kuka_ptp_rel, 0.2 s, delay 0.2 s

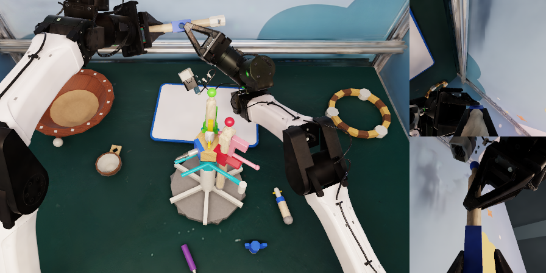R joints 22 163 133 72 -38 -101, 588 35 259, 33 79 52, -74 -13 66, 32. L joints -11 125 121 -27 28 -108, 584 107 260, 64 -61 -46, 66 14 73, 17. Camera 4 10 703, 54 -1 -84, -1 -100 1

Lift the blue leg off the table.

R: PTP_REL {A1 -0.28, A2 -0.70, A3 -1.90, A4 0.88, A5 -0.05, A6 0.38}
R: GRIP(32.8)
L: PTP_REL {A1 -0.09, A2 -0.02, A3 -0.04, A4 0.05, A5 -0.08, A6 -0.05}
L: GRIP(0.0)
